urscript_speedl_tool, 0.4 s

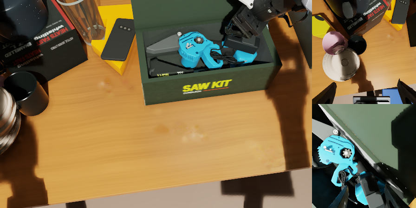R 177 543 499, -42 83 37, 58 -7 81, 55. L -335 407 284, 2 90 43, 100 -1 -3, 92. Camera 711, -3 89 45, 100 4 0

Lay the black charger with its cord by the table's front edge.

speedl(in_tool([-0.048, 0.010, 0.015, 0.21, -0.13, -0.24]), a=5) # right
rq_move(100) # right
speedl(in_tool([0.000, 0.000, 0.000, 0.00, 0.00, 0.00]), a=5) # left
rq_move(0) # left
